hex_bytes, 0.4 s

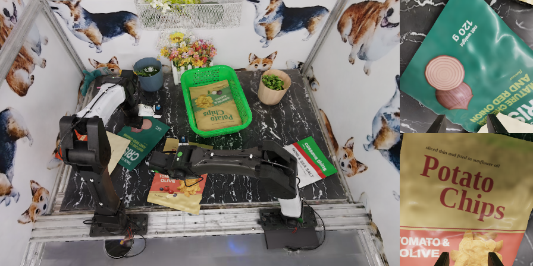R -55 787 309, -2 92 38, 100 1 4, 39. L -254 771 509, 3 100 9, 12 8 -99, 40. Camera 868, 0 86 51, 100 0 0

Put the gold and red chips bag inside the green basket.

7EF7567FB7EE83F84E91F7FF8088077FC7F77F990B
